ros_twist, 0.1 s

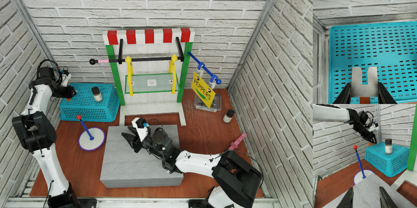R 261 66 237, 51 86 -6, 83 -52 -19, 38. L 550 429 164, 58 -9 -81, -10 -99 4, 37. Camera -115 -57 903, 62 0 -78, 0 -100 1

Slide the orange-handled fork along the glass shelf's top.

right_twist: {linear: {x: 0.021, y: -0.005, z: 0.006}, angular: {x: 0.27, y: 0.23, z: -0.14}}
right_gripper: {position: 0.038}
left_twist: {linear: {x: 0.031, y: -0.065, z: 0.047}, angular: {x: -0.34, y: -0.13, z: 0.09}}
left_gripper: {position: 0.000}
